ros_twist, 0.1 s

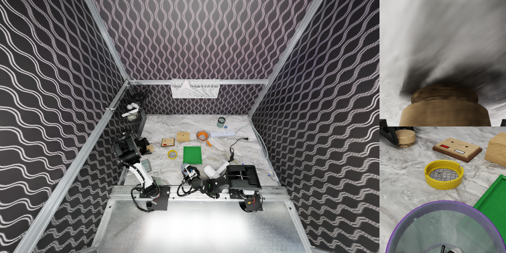R 135 91 63, 72 62 -31, 66 -75 0, 64. L 322 414 31, 18 -38 -91, 91 42 0, 92. Camera -126 58 887, 63 1 -78, 1 -100 -1

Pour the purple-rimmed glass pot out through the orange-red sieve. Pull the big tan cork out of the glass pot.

right_twist: {linear: {x: 0.054, y: -0.037, z: 0.120}, angular: {x: -0.52, y: 0.01, z: 0.46}}
right_gripper: {position: 0.053}
left_twist: {linear: {x: -0.046, y: 0.009, z: 0.098}, angular: {x: 0.01, y: -0.02, z: -0.01}}
left_gripper: {position: 0.093}
